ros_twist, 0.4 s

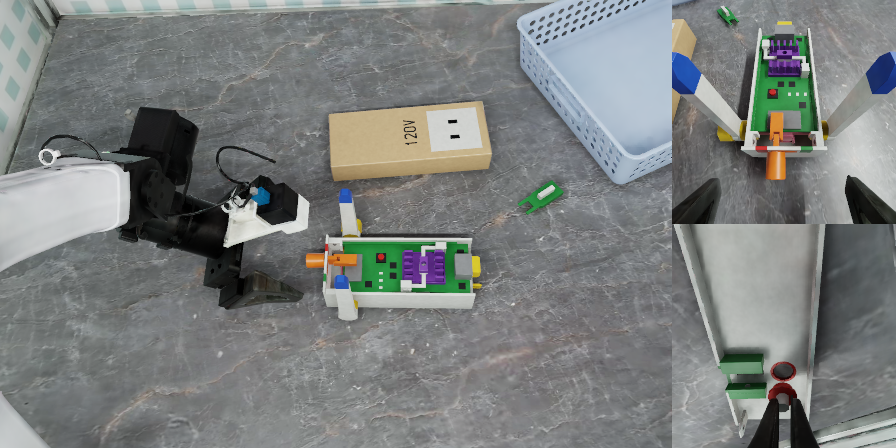R 153 -441 40, 1 0 -100, -45 -90 0, 8. L 300 132 65, 1 -77 -63, -100 -1 -1, 89. Camera -1 5 713, 47 11 -88, 6 -99 -9

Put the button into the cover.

right_twist: {linear: {x: 0.000, y: 0.001, z: -0.012}, angular: {x: -0.01, y: -0.01, z: 0.01}}
right_gripper: {position: 0.002}
left_twist: {linear: {x: 0.000, y: 0.000, z: 0.000}, angular: {x: 0.00, y: 0.00, z: 0.00}}
left_gripper: {position: 0.090}
